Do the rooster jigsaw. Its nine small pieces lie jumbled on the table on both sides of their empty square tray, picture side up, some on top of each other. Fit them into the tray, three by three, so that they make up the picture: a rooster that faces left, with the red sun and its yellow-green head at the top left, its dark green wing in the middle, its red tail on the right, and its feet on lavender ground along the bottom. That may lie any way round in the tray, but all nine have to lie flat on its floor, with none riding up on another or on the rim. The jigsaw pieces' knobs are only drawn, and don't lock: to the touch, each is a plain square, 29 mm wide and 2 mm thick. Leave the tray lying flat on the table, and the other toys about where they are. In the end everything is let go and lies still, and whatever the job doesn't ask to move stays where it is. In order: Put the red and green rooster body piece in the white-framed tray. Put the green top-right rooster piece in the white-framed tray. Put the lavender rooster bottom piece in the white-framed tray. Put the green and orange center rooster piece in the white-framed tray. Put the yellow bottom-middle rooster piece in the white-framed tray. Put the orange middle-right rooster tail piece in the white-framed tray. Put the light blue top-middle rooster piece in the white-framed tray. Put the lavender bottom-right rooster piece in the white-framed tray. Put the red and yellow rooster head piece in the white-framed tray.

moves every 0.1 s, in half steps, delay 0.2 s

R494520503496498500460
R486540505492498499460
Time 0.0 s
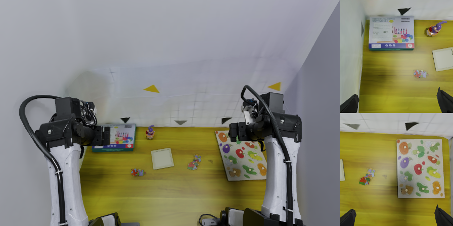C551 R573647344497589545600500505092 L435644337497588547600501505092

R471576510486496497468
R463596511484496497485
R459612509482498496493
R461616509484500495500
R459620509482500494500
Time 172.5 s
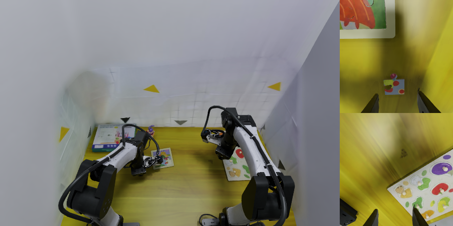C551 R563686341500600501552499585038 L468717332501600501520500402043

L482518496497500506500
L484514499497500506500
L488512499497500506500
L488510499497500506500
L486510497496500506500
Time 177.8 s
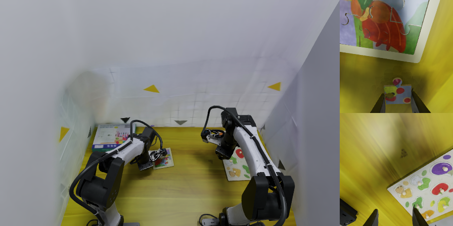C551 R563686341500600501552499585038 L476717340499600502542502409028

L609470545498396496500
L597478540498396498500
L585480535498396500500
L556484523500398498500
L535488513504398496500
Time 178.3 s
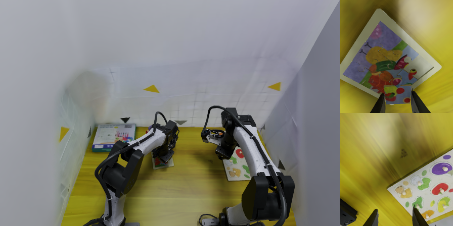C551 R563686341500600501552499585038 L497715347498600497584500445028

L520490504504404496500
L516494501502412496500
L516498497502428496500
L515504493500440498500
L513506487500460498500
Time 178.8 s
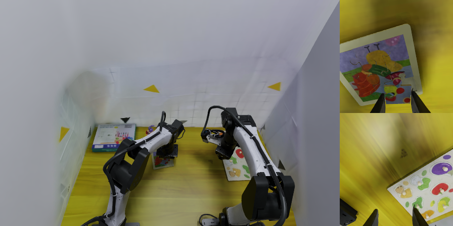C551 R563686341500600501552499585038 L501716349499600497600501498028

L513506489500476498500
L509502491500486498500
L508494495500492498500
L508492495
L508490497
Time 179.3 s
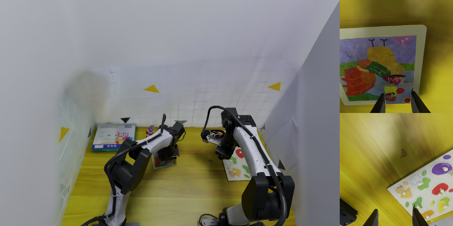C551 R563686341500600501552499585038 L502719349500600497598500518028

L508490497
L508490497
L508490497
L506490499
L504490500
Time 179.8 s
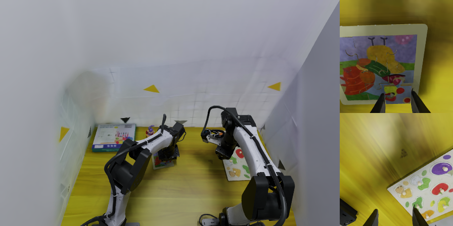C551 R563686341500600501552499585038 L503719348500600497598500519028

L504492502
L504492504
L502492504
L502492504
L502492504
L502492504
L502492504
L502492504
L502492504
L502494502
L502494502
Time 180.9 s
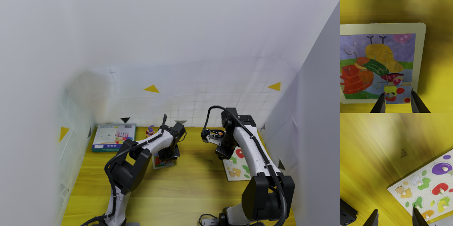C551 R563686341500600501552499585038 L503719348500600498598500520028

L502496502
L500496502
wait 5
L502506496
L507512493
L505516488
L505520486
L501522488
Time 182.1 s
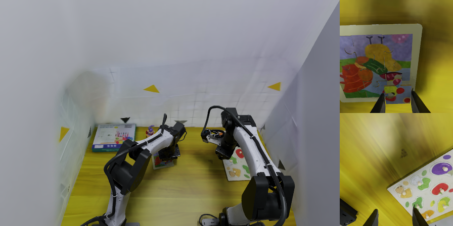C551 R563686341500600501552499585038 L504718348501600498598500519028

L497522486
L495522486
L495520486
L493520485
L493520485
L493520485
L497516490
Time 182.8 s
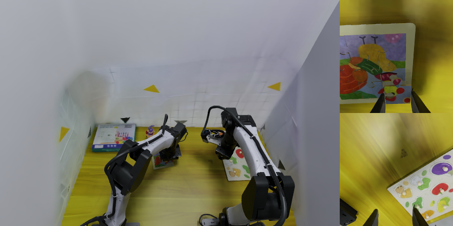C551 R563686341500600501552499585038 L505718348501600499598499519028

L499510494
L498508496
L498508498
L500506500
L500504500
